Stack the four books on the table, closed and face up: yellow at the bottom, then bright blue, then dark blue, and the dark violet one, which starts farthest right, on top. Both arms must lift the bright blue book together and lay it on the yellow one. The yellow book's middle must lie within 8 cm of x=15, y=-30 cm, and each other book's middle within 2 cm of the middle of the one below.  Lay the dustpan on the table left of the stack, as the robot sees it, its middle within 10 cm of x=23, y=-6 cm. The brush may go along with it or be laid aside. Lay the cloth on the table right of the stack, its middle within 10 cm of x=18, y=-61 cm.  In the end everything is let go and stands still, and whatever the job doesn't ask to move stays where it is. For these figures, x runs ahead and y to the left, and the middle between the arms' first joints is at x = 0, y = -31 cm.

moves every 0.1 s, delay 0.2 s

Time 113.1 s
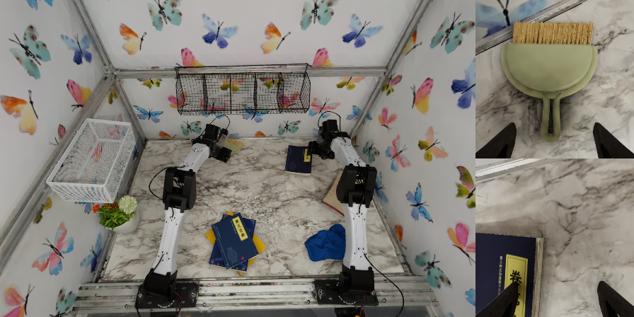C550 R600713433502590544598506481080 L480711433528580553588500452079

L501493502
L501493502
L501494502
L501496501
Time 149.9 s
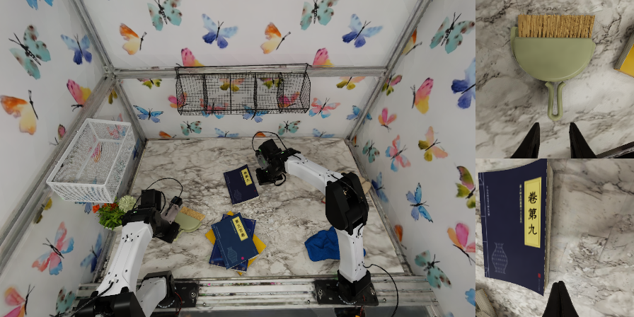C550 R525703384475594524594517531000 L438699327511596526592500460031

R489499517493501509540 L524499533498490494517
R484498525490502514526 L533498548498484491500
R480505521488502515518 L542497561498479489500
R478512513487501514506 L546496567498475487500
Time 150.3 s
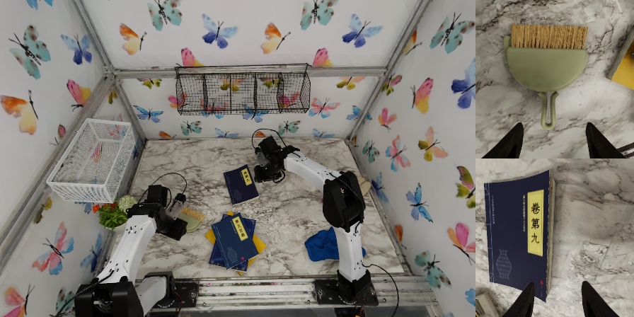C550 R522702390470592523593523530060 L445700333514596523593495463064

R479517501488500510500 L548496569498473485500
R482518496490500507500 L549497568498472485500
R486514493492500505500 L550497566497472484500
R487510495494500504500 L551498565496473484500
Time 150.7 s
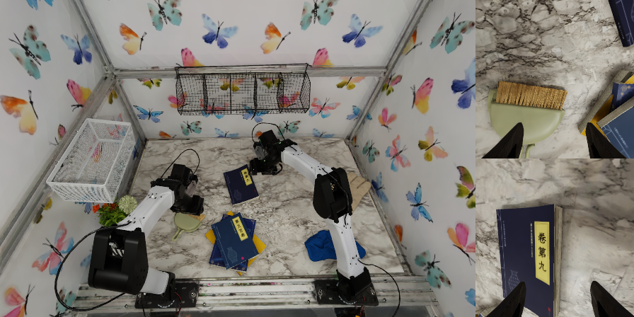C550 R518706396461591517590534526065 L459698355520595523597483484064

R488507496496500503500 L550500563495474485500
R489506496497500503500 L549503560495475485500
R489506495497500503500 L543512547495479488500
R490506496497500502500 L537520536495483490500
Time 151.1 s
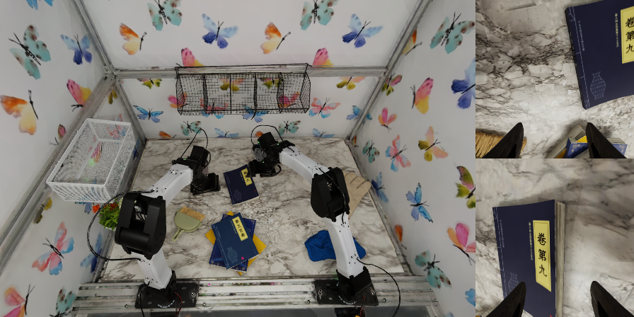C550 R517708395460590514590536525065 L475697376528592527595470507064

R491506495497500502500 L527525522495488494500
R492506495497500502500 L520525515497491496500
R492507495497500502500 L513520510498494498500
R493507495497500502500 L510516508500496498500
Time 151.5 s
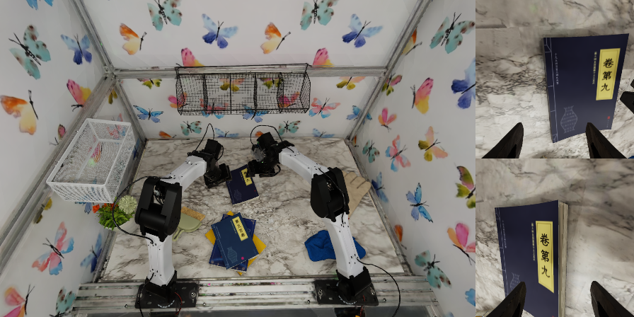C550 R516708395459590515590536525065 L485703384531591527591463521064

R493507495497500502500 L507513507
R494507495497500501500 L505512506
R496507496 L504512503
R499505497 L503513502
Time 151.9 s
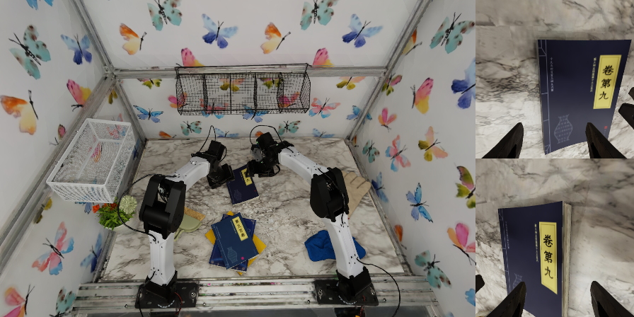C550 R515708395458590514589538525065 L487704386532590528589461523064

R501502499 L503512501
L502513500
L502513500
L501511500
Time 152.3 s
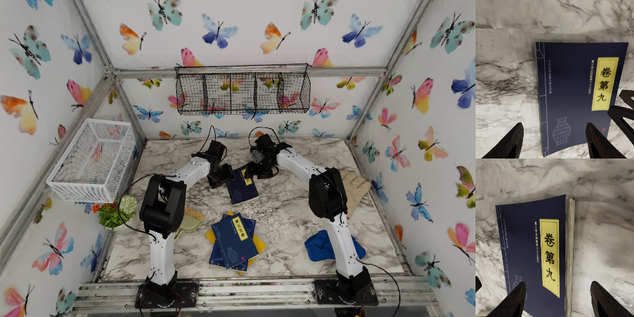C550 R514710394458590513589538524065 L487705387532590529589461523064

L500507499
L499503499
hold
L499502499
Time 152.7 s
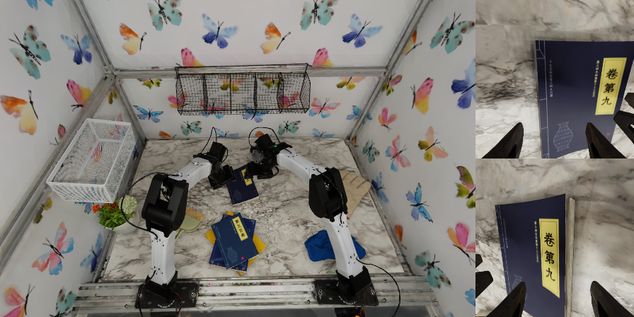C550 R514710394458590512589538524065 L488707387532591528589461523064

L499502498
L499502499
hold
hold
hold
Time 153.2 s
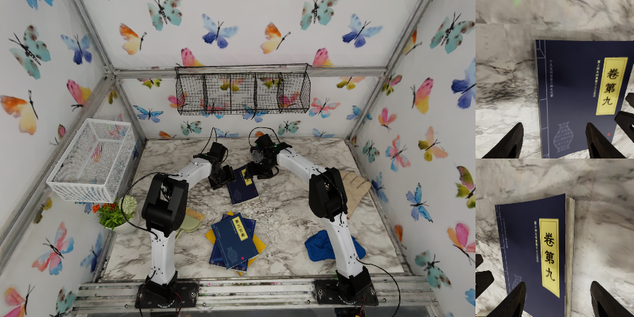C550 R514710394458590512589538524065 L488707387532591528589461524064

R496504499 L503505501
R492508498 L507510501
R490512498 L509515502
R488515498 L509517503
R489515498 L506513503
R491515500 L504509504
R493513501 L502505504
